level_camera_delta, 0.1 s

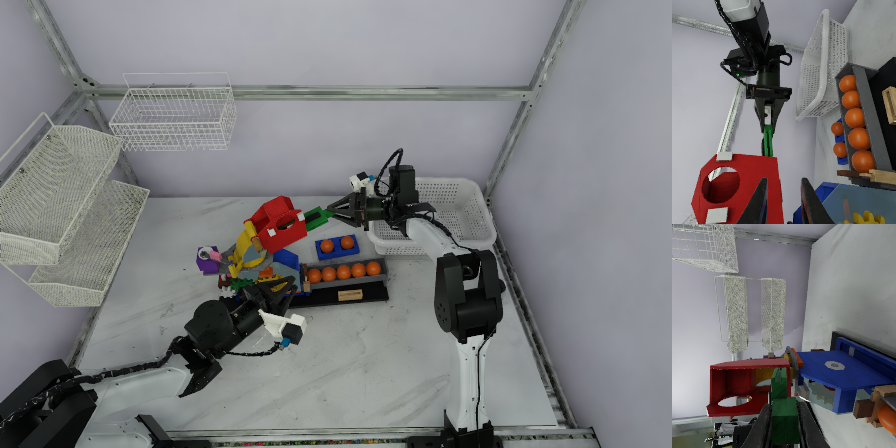R 0 665 609, -98 17 8, 17 98 8, 18. L -87 678 406, 71 2 70, 14 98 -17, 22. Camera 891, 1 76 65, 100 -1 0

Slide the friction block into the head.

R512495503501502501482 L500500500500500500499
